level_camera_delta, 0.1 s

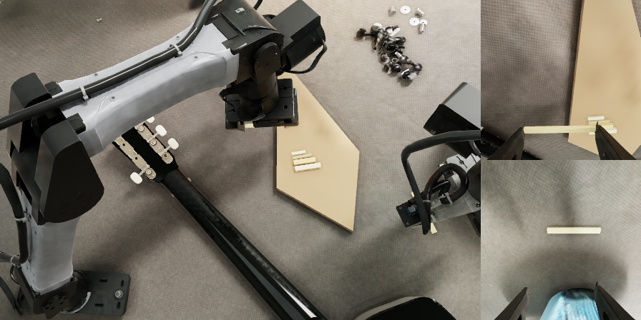R 231 628 138, 1 100 -2, -32 2 95, 62. L -62 629 285, -2 100 1, 100 2 1, 66. Camera 706, -15 93 33, 99 16 0

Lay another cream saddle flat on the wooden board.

R500500500500500500501 L535494475501495497493
